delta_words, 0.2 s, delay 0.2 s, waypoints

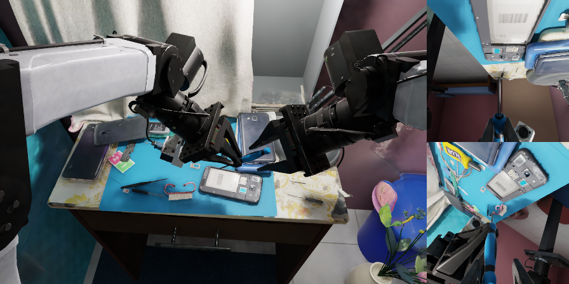R 69 399 278, -69 72 13, 31 45 -84, 34. L 30 434 298, 68 71 -18, 25 0 97, 12. Camera 546, -2 79 61, 100 2 0

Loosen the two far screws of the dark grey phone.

R left 8 down 11 away 12 tipaway 2 close 1 L right 0 tipaway 0 close 4
